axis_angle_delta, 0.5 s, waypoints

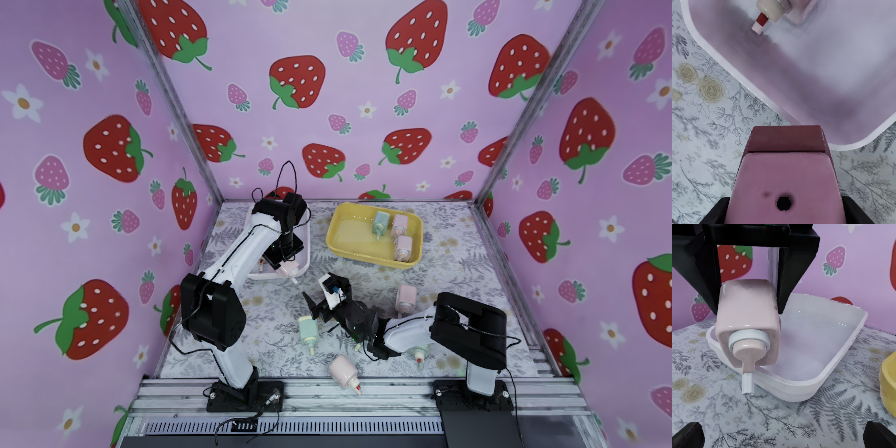R 257 110 156, 77 64 -10, 64 -77 1, 89. L 332 220 186, 13 15 -98, 71 -71 -1, 56. Camera -115 57 889, 64 0 -77, 0 -100 -1

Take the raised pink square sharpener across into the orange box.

right position: 3.4 6.7 1.1; rotation: 0.42 -0.43 0.80 5.9; gripper: 8.9
left position: 0.2 0.1 0.2; rotation: 0.50 -0.87 0.03 0.7; gripper: 4.4
